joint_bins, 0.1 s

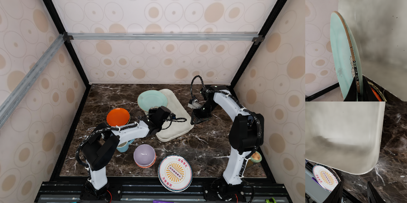R joints 10 113 96 -80 -22 -17, 335 -191 119, -16 37 -92, 37 -84 -40, 40. L joints -46 104 67 -5 -40 59, 400 41 134, 85 3 -52, -52 -3 -85, 9. Camera -125 52 874, 63 0 -77, 1 -100 0

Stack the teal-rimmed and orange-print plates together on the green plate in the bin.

125 119 110 134 120 125 112 126 137 137 127 127 124 0
